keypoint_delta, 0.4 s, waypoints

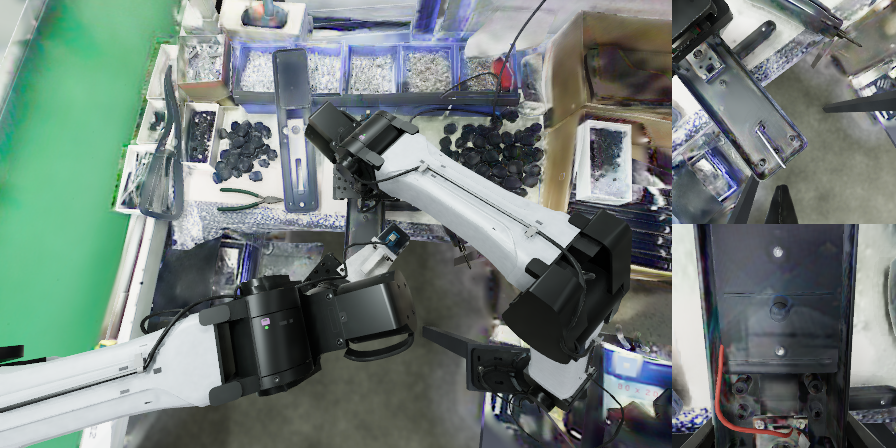R 36 571 216, 7 98 19, 100 -5 -7, 74. L 17 478 30, 31 90 31, 71 -1 -70, 0. Camera 639, -4 97 24, 100 4 0

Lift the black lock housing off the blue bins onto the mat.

R496468501533491515451500520 L502501500503498503496498508
